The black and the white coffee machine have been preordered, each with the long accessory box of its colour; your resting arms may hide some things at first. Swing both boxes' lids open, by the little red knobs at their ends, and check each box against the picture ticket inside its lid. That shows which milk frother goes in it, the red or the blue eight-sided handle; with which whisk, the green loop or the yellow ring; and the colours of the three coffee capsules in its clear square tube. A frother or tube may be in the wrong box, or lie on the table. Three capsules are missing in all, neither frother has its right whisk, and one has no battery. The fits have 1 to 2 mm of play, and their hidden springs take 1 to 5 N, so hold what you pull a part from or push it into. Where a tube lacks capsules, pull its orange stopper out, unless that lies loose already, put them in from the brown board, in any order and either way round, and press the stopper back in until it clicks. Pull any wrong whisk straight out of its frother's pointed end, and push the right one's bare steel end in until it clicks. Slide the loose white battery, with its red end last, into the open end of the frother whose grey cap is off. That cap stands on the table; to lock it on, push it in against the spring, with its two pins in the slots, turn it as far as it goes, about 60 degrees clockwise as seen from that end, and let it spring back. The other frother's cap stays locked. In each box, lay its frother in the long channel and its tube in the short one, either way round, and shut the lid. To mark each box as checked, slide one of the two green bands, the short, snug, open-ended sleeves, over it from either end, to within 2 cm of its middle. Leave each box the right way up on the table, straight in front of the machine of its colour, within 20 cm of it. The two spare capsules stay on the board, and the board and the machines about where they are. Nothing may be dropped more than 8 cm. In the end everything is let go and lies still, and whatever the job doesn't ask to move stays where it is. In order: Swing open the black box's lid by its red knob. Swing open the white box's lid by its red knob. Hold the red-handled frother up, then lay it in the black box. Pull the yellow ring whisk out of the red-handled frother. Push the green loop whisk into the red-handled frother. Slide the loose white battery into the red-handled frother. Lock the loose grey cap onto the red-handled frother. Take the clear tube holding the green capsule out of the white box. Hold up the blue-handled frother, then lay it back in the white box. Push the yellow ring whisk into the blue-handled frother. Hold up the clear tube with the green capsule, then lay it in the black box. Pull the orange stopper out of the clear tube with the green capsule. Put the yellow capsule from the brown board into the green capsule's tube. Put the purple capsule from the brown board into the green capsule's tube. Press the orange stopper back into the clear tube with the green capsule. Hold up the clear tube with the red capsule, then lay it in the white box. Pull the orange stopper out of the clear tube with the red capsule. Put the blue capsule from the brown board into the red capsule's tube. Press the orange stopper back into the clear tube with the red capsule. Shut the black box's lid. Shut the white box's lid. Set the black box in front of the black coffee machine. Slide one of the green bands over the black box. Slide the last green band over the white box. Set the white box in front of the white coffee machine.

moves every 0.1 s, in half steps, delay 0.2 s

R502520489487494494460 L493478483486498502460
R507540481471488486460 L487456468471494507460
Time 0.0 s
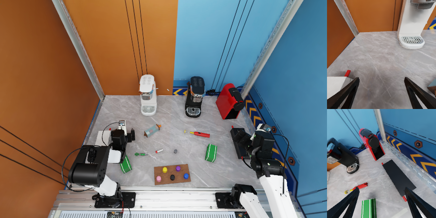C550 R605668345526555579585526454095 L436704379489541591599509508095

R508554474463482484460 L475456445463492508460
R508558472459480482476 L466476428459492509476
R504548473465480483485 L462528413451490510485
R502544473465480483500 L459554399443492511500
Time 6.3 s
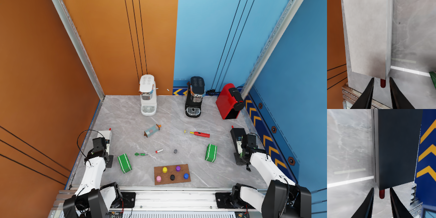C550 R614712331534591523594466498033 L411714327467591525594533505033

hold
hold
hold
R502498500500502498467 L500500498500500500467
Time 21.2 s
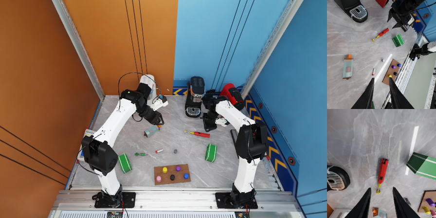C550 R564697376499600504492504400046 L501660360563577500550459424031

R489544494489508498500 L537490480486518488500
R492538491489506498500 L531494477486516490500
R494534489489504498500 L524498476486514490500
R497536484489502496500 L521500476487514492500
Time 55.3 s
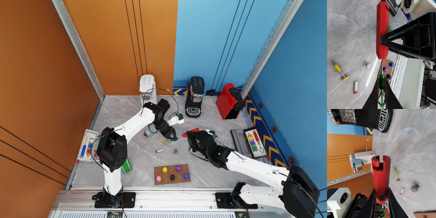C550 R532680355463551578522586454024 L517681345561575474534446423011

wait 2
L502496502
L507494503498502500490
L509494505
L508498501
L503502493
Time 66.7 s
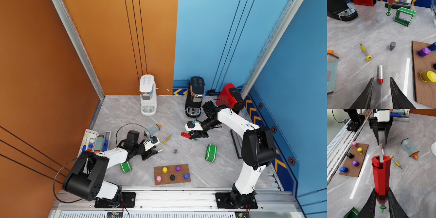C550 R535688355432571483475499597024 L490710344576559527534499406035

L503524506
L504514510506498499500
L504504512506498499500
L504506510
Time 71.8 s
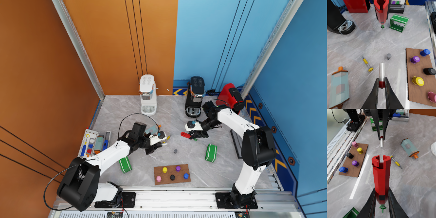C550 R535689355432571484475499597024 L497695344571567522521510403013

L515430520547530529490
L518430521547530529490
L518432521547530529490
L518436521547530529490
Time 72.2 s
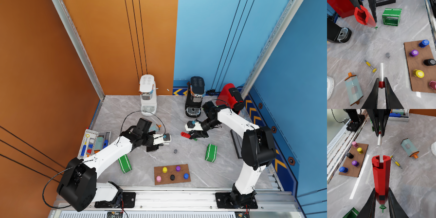C550 R535689355432571484475499597024 L500688344562575522498529404013

L515436520547530529490
L516434522547530529490
L516432524547530529490
L518430523547530527490
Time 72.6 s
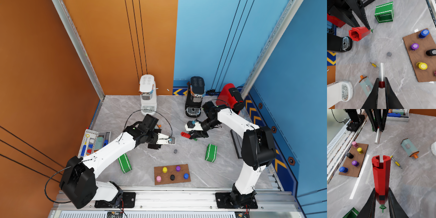C550 R535689355432571484475499597024 L502684344554581523479540411013

L516430524547530527490
L516430524547530527490
L518428523545530527490
L518428523545530527490
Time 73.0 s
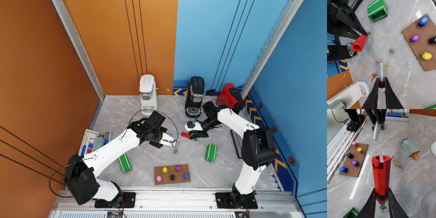C550 R535689355432571484475499597024 L504678344545585528457548423013

L518428521545530527490
L516428522547530525490
L516428522547530525490
L518428523547530525490
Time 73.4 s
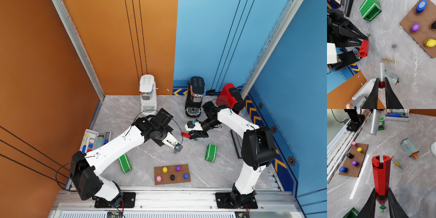C550 R535689355432571484475499597024 L507671345535587535434549443013

L522426523545530525490
L528448524537522516490
L530468525530512507490
L528482526522506500490
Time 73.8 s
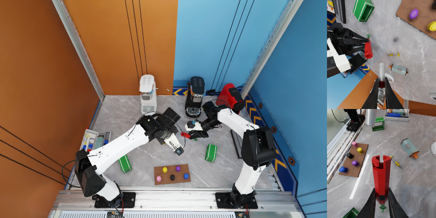C550 R535689355432571484475499597024 L510667346529586541420545462013

L531482527519502495490
L533476527519500491490
L532474525518500487490
L532472525518498487490
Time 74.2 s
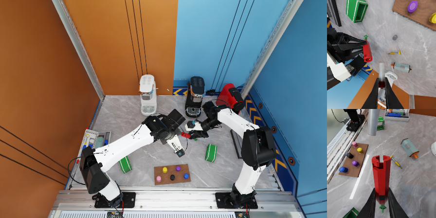C550 R535689355432571484475499597024 L511670347526587542416542464013

L532474523516498485490
L532478523516498485490
L530476522516498485490
L526472520516498485490
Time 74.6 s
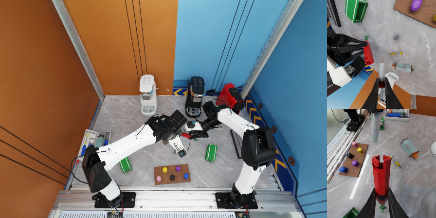C550 R535689355432571484475499597024 L513672347526587542416542466013

L523470519514498486490
L521470519514498486490
L519470519514498488490
L519470517514498488490
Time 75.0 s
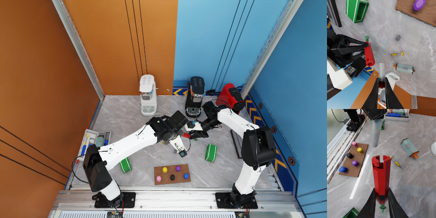C550 R535689355432571484475499597024 L514672348526586543416543466013

L517472516512498488490
L512476512509498491490
L508480509507498493490
L503484504503498495490
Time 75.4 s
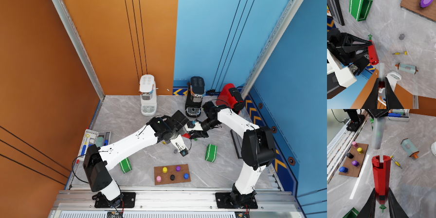C550 R535689355432571484475499597024 L516670350529583547418547468013

L500488502
L500490498
L500490498
L500490498
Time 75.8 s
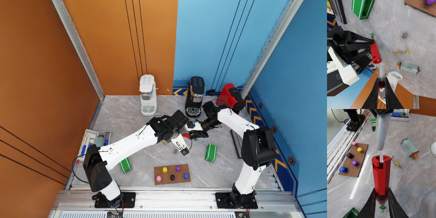C550 R535689355432571484475499597024 L517670350529583548418548468013

L500490500
L500490500
L500492498
L498494498
hold
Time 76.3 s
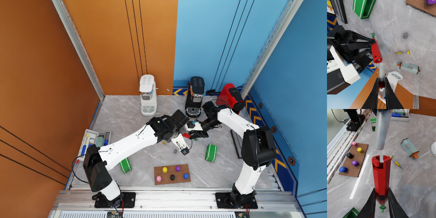C550 R535689355432571484475499597024 L517669350530582548419549468013

hold
L498504498
L498504498
hold
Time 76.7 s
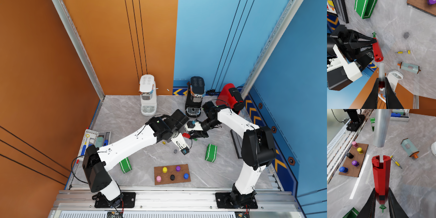C550 R535689355432571484475499597024 L517668350530582549419549468013

hold
L505506503494504499490
L509508507489508498490
L509508509489508498490
L512516510489508498490
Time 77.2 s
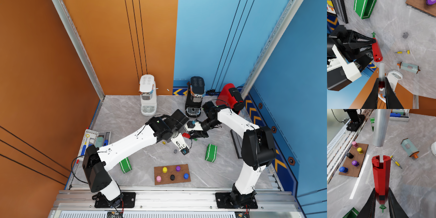C550 R535689355432571484475499597024 L517667350531582548419549468013

L513530508486510500490
L515534506488508502490
L515532506490506504490
L513528504492506503490
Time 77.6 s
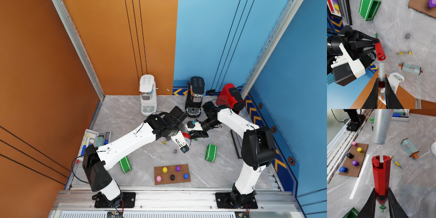C550 R535689355432571484475499597024 L518667351534583544420550468013

L513526504494504503490
L511524504494504503490
L509524505494504503490
L509522505494504503490
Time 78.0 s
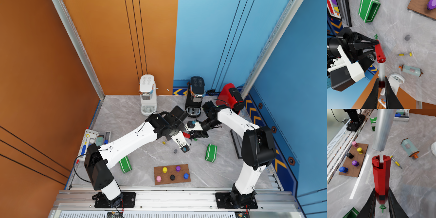C550 R535689355432571484475499597024 L518668351535583543420550468013

L509522505496504503490
L509522505496504503490
L507520505
L505512505
L503504504
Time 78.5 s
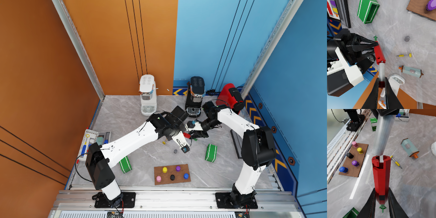C550 R535689355432571484475499597024 L519670351534585541419548468013

hold
hold
hold
hold
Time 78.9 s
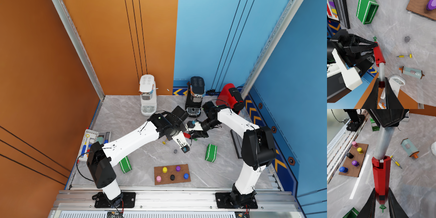C550 R535689355432571484475499597024 L519670352534585541418548468013

L500502502
L501502504502500502490
L503502508
L504502510505500503490
L504500512
L504498514
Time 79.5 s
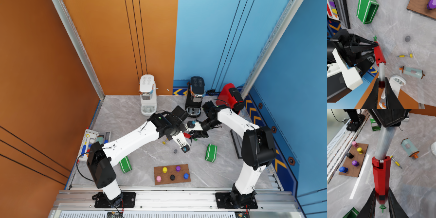C550 R536689355432571484475499597024 L520671352534584541418548469013

L504496512506498499490
L504494512506496499490
L504494512508494497490
L504496510510492496490
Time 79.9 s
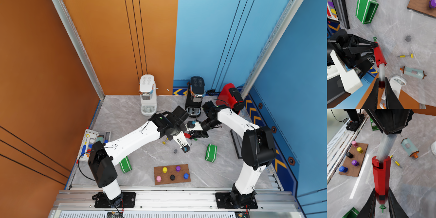C550 R536689355432571484475499597024 L520671353534585541418548470013

L505498507513490494490
L505498505517488491490
R495494497 L503498504518484489490
R493492497499498504490 L500496502518484489490
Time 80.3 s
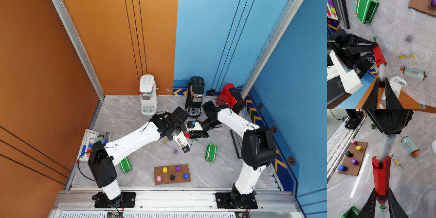C550 R536690355434573485476499597024 L521673353535583544419551470013

R493492497499498504490 L502498502518482489490
R493492497 L502500500518482489490
R493492497 L502502500518482489490
R493492497 L504504499518482487490
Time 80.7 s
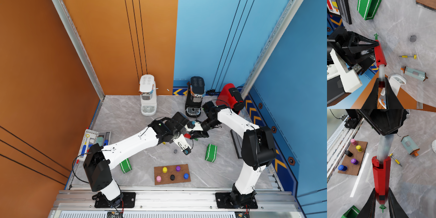C550 R536690355434573484476499597024 L521673352536577553423556469013

R494492499 L504506499516484487490
R494492499 L506508499516484487490
R494494499 L508510501515484490490
R494494501 L511512502515484490490
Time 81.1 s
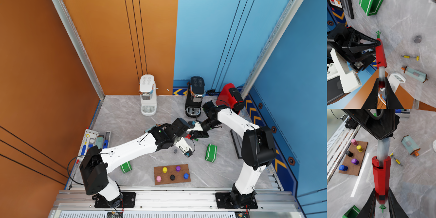C550 R537690355434573484476500597024 L522674351536572559427562470013

R494492501 L507510503513486490490
R496496501 L503506504509490492490
L499504504506492497490
R504506501 L494502503502492500490
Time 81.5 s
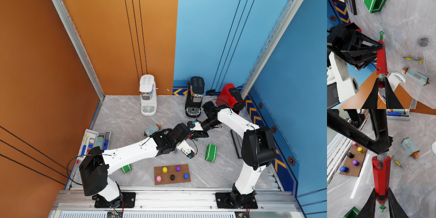C550 R535688354431571483475499597024 L524676351537567565431567471013

R504506501 L494502503502492500490
R504506501 L494502503502494500490
R504506501 L494502503502494500490
R504506501 L496502503
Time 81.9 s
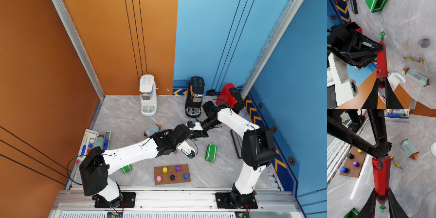C550 R535688354431571483475499597024 L524676351536566565432567470013

R504506501 L496502503
R504506501 L496502503
R504506501 L496502503
R504506501
